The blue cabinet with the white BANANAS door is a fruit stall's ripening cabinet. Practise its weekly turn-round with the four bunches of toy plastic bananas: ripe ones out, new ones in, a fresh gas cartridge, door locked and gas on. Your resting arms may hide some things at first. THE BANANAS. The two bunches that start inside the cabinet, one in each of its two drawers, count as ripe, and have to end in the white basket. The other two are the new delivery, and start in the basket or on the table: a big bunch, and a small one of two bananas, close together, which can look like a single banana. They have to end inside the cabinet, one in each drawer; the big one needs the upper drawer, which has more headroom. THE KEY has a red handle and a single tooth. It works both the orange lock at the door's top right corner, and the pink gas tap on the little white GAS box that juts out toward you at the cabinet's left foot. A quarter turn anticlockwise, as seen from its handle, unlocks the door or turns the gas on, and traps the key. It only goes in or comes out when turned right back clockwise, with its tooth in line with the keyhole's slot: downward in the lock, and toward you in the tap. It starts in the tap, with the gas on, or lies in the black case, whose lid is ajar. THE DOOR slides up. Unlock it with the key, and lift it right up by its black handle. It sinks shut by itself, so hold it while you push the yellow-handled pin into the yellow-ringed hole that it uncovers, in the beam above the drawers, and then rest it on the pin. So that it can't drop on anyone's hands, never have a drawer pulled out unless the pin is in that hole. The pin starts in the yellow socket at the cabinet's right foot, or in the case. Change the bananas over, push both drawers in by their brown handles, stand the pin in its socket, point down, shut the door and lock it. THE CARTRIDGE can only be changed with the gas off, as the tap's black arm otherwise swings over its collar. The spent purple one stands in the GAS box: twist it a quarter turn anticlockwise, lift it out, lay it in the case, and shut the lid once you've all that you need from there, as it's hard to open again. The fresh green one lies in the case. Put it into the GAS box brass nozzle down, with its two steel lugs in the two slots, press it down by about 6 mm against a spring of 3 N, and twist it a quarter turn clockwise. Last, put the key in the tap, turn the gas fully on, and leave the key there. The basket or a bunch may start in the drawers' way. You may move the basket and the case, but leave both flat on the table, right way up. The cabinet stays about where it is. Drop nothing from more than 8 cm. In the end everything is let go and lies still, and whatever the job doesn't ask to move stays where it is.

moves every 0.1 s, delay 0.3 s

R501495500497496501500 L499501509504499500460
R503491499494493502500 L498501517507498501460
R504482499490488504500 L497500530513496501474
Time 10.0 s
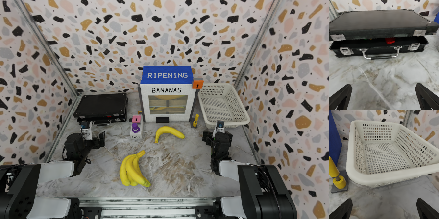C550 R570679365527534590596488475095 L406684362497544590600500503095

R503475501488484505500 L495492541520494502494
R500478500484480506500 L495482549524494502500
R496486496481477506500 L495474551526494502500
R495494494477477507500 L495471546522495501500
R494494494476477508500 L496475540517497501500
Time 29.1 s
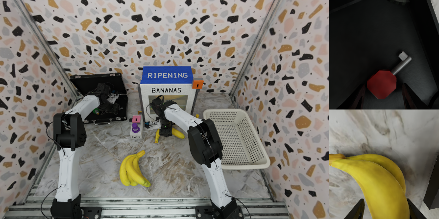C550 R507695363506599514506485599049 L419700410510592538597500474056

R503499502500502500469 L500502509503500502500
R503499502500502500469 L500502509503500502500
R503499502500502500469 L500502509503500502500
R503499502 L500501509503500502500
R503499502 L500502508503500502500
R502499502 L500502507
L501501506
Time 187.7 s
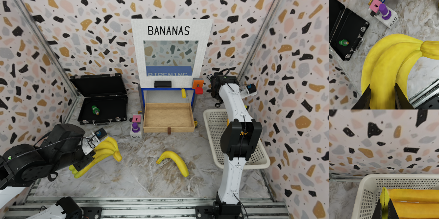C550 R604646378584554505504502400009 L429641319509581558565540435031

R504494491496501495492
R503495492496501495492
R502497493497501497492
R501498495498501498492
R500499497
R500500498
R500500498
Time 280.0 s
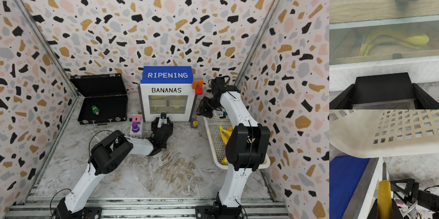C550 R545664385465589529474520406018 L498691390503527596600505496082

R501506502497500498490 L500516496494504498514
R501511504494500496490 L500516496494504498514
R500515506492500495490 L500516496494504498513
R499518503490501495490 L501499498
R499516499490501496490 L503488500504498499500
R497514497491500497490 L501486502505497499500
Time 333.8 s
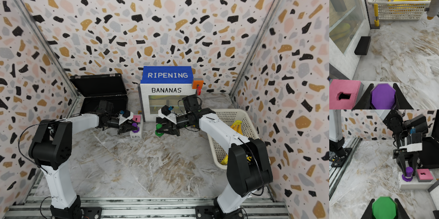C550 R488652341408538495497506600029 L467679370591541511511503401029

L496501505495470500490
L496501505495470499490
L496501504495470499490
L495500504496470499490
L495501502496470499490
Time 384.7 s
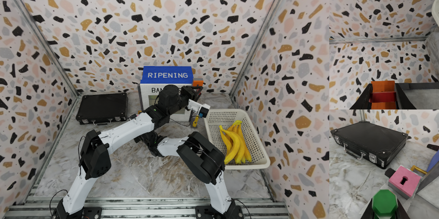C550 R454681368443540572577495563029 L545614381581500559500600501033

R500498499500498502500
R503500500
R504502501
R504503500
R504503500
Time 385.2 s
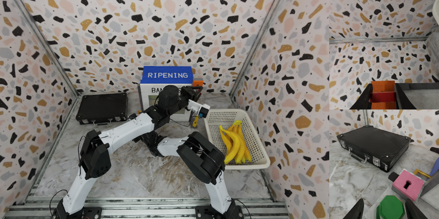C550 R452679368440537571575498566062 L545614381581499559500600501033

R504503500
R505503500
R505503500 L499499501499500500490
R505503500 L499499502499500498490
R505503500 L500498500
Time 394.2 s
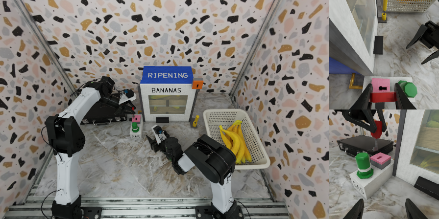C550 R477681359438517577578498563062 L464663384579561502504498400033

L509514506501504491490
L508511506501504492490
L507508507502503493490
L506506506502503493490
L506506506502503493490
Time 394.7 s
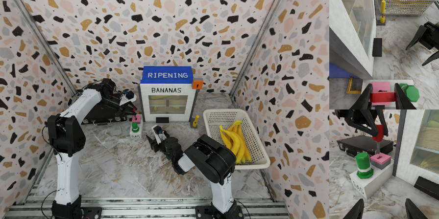C550 R477681359438517577578498563062 L466665383582558501502498400033

L506506505501503494490
L506506505501503494490
L505506505501502494490
L505506505500502494490
L505507505500502494490
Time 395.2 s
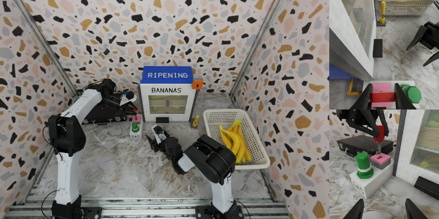C550 R477681359438517577578498563062 L466665384582557501501499400033

L505506505500502494490
L505506505500502494490
L505506505500502494490
L505506505500502494490
L506508507500502494490
L505510508501502495490
L504507507502502497490
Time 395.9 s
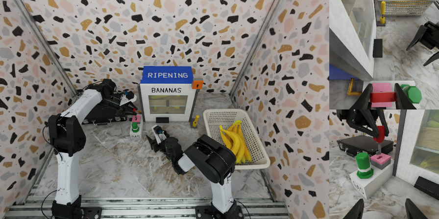C550 R477681359438517577578498563062 L466665384583556500501499400033

L503502506503502498490
L502504506503501498490
L501505505
L501507504
L501509502
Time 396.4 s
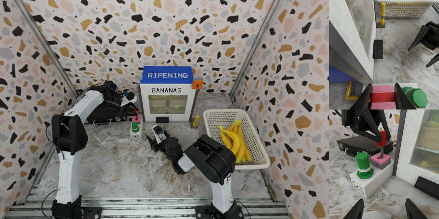C550 R477681359438517577578498563062 L467668385585553499500498400033

L501511501
L501513501
L500515501
L499517501
L499517501500500504490
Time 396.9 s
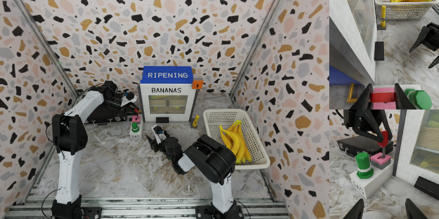C550 R477681359438517577578498563062 L468668386586550499500500400033

L498517500499500505490
L497517500499500506490
L498517500499500506490
L498517501499500506490
L498516501500500505490
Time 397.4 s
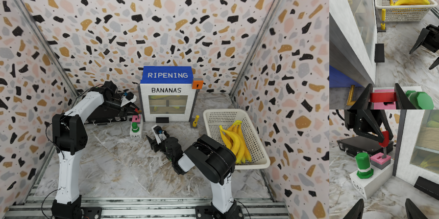C550 R477681359438517577578498563062 L468668386588548499499500400033

L498516501500500505490
L498516501500500505490
L498517500499500506490
L498517500499500506490
L497516500499500505490
L498516501499500505490
L498516501499500505490
L498509501499500505490
L498501501499500505490
L496492500499499506490
L495483498499499507490
L495483496500499505490
L496486496500499504490
L497496496499500503490
L499498497
L500499498
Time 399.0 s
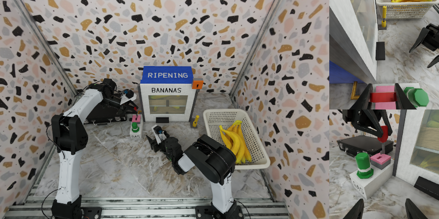C550 R477681359438517577578498563062 L467665386585553500500500400033

L500501499
L500501499
L500500500
L501498501503500500490
L501497501503500500490
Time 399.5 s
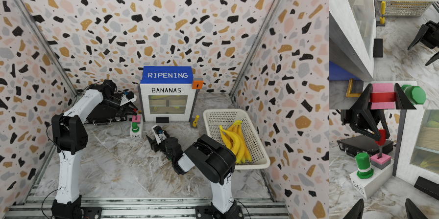C550 R477681359438517577578498563062 L466668385583555498500497400033

L501496500
L502493500503500500490
L502491499
L502491499
L502489499503500499490
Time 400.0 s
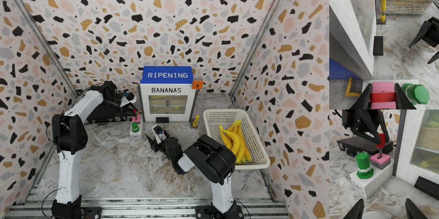C550 R477681359438517577578498563062 L466670385583555499501497400033

L502488499503501499490
L502487499
L502486499503500499490
L502485500503500499490
L502486500503500499490
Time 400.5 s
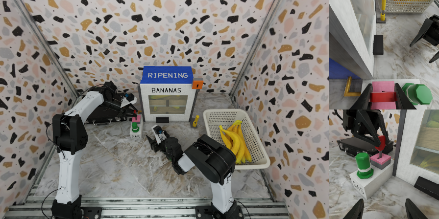C550 R477681359438517577578498563062 L466671385583555499501497400033

L502486499503500499490
L502485500503500499490
L502491499503501499490
L502495499
L502495499
L503498499
L503498500503500499490
L503497500503500499490
L503497500503500499490
L503500499
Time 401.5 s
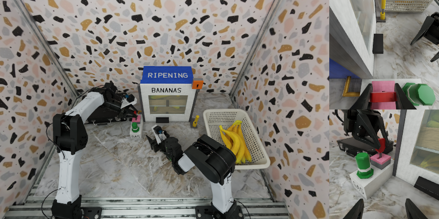C550 R477681359438518577578498563062 L466673385583555499501497400033

L503502500
L503503500
L503503500
L503503500
L503503500
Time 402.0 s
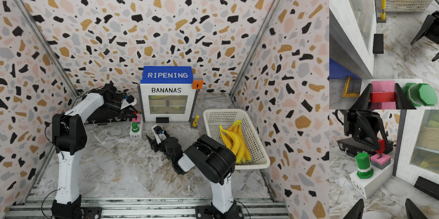C550 R477681359438518577578498563062 L466674385584554500501499400033

L503503500
L503503500
L503503500
L503503500
L503503500
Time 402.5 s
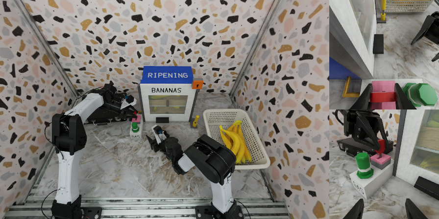C550 R477681359438518577578498563062 L466673385584554500501499400033

L503503500
L503503500
L503503500
L503503500
L503503500
R508493496500499500500 L502503500
R516486491499498499500 L502502500501499502490
R524480487499497499500 L502502500501497502490
R527480486498496498500 L502502500501496502490
R525487485497495497500 L502502501500494502490
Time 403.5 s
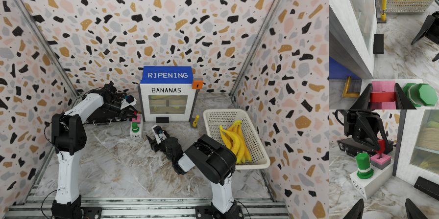C550 R478680359438517577577498563062 L466673385584554500501499400033

R524493483495494495500 L502502502499493502490
R525499481494494495500 L502502502499492502490
R526501480494493494500 L502502502498491502490
R526508479494493494500 L502502502498491502490
R524513480493493494500 L502502502498492502490
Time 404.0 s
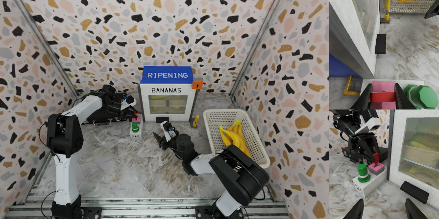C550 R488666355436515575576498565062 L466673385584553506507500400033

R518517482493494495500 L502502502498493502490
R514518484494494495500 L502502502498494502490
R512518486495494496500 L502502501499494502490
R511516487495495496500 L502502501499495502490
R509514488496496497500 L502502501499495502490
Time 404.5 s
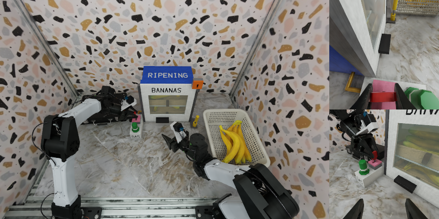C550 R499663350433518572573498568062 L465674386583554513516500401033

R507512489497496498500 L502502501499496502490
R507512490497496498500 L502502501499497501490
R505512492497497498500 L502502501499495501490
R502510493498498498500 L502502501499492501490
R501509494498498498500 L501502502499490502490
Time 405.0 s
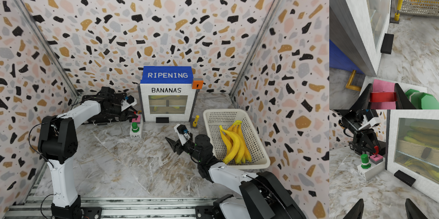C550 R503665347431521570571498571062 L465674386582554518521499402033

R501510495498498498500 L501502502499488502490
R501509495498499498500 L501502502498487502490
R501509496 L501502503498486501490
R501509496 L501502503497485501490
R501509496 L500502503497484500490
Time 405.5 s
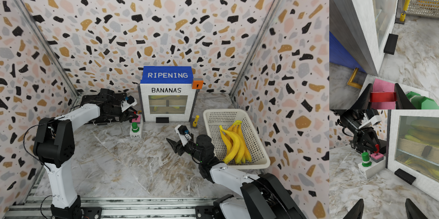C550 R503665346431522568570498571062 L465674386580555526530501405033

R501509497 L500502503497483500490
R502509497 L500502503496482500490
R502509497 L500502503496482500490
R501509497 L499502503496481500490
R501509496 L499502503496481500490
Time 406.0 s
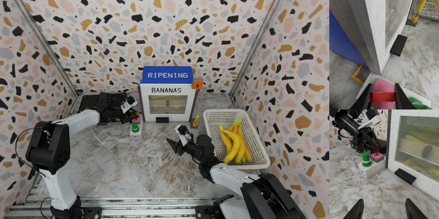C550 R503665346430522568570498572062 L465674387574555539547501412033

R501509497 L499502503496480499490
R502509497 L499502503497480499490
R502509497 L498502503497480499490
R501509497 L498502502497481499490
R501509496 L498502502497481498490
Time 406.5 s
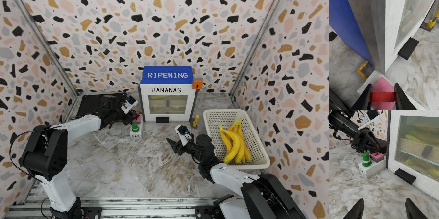C550 R503665346430522568570498572062 L464674387563556554565501424033

R501509497 L498502502497481498490
R501509497 L498502502497481498490
R502509497 L498502502497482498490
R502509497 L498502501498482498490
R502509497 L498502501498482498490
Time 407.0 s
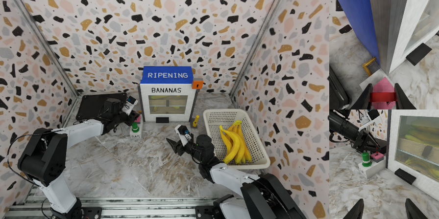C550 R503665346430522568570498572062 L463674388549556567580500440033

R501509497 L498502501498483498490
R501509497 L498502501498483497490
R501508497 L498502501498483497490
R501508497 L497502501498483497490
R501508497 L497502501498483497490
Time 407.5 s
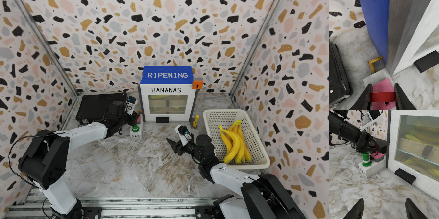C550 R503666346430522568570498572062 L462674388534556575591500459033

R501508497 L498502502498483497490
R501507497 L498502502498482497490
R501507497 L498502502498482498490
R501507497 L498501502498482498490
R501507497 L498502502498484498490
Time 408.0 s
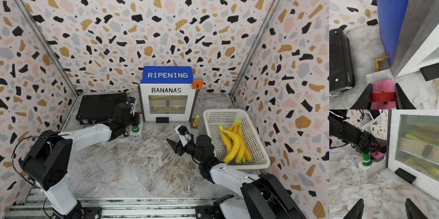C550 R503666345431522568570498572062 L461674388518556581598500478033

R501507498 L498502502498485498490
R501506498 L499502502498487498490
R500506498 L499502502498488498490
R501506498 L499501502498488498490
R501506498 L499502502498488498490
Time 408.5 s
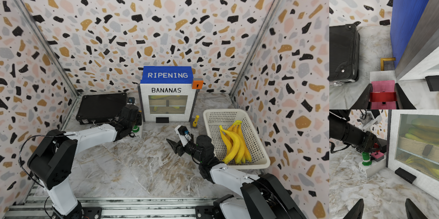C550 R503666345431523568570498572062 L460674387502555584600499498033

R501506498 L499502502498491498490
R501506498 L500502502498495498490
R501506498 L501502502498497498490
R501506498 L501502502498497498490
R500505498 L501502502498497498490
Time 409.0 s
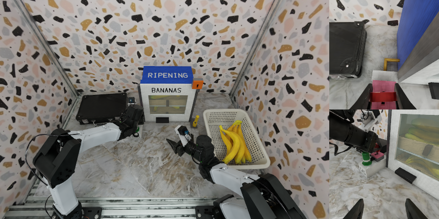C550 R504666345431523568570498572062 L459674387493555583600499509033

R500504499 L501502502499498498490
R500504499 L501501502499498498490
R500504499 L501502501499498498490
R500504499 L501502502499498498490
R500504499 L501502502499498498490
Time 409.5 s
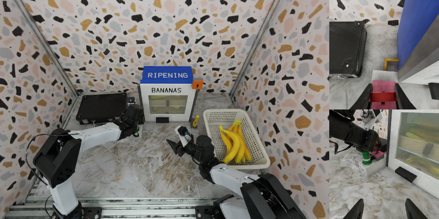C550 R504667345431523568570498572062 L459674387492555583599499510033

R500503499 L501502502499498498490
R500502499 L501502502499498498490
R500502499 L501502502499498498490
R500503499 L501502502499498498490
R500502500 L501502501
R500502500 L501502501
hold
R500502500
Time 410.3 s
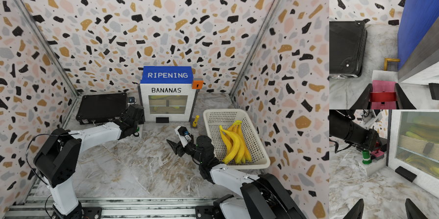C550 R504667345431524568570498572062 L459674387492556583599499511033

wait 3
R500502500 L501501501500499498518
L501501501500499498518
L501501501500500499516
L499493501
L498485503503502502500
